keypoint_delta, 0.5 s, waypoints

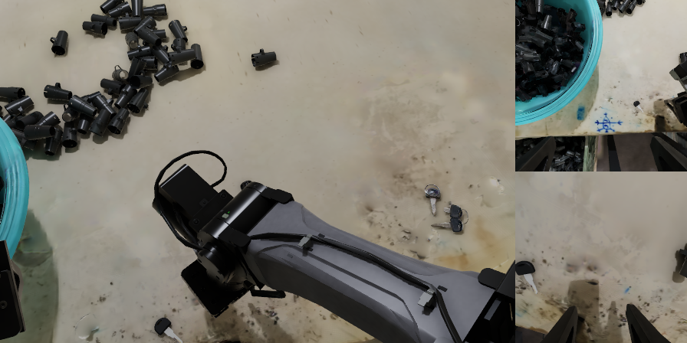R -44 637 197, -14 98 11, 76 3 65, 46. L -251 390 110, -14 88 46, 96 2 27, 92. Camera 700, 0 86 50, 100 0 0

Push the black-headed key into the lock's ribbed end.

R418507469521503486499499495 L500500500
